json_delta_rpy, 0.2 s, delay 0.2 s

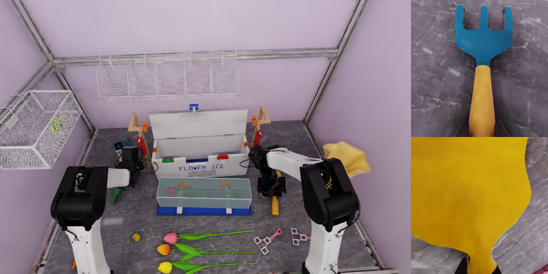R 305 -279 23, -15 -33 -93, -23 -91 36, 19. L 510 337 14, 70 36 -62, 48 -87 4, 23. Camera -62 11 809, 67 -3 -74, -5 -100 -1

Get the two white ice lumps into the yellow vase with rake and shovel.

{"right": {"grip": 0.00}, "left": {"position": {"x": 0.0, "y": 0.1, "z": 0.1}, "rotation": {"roll": 0.2, "pitch": 0.0, "yaw": 0.1}, "grip": 0.00}}
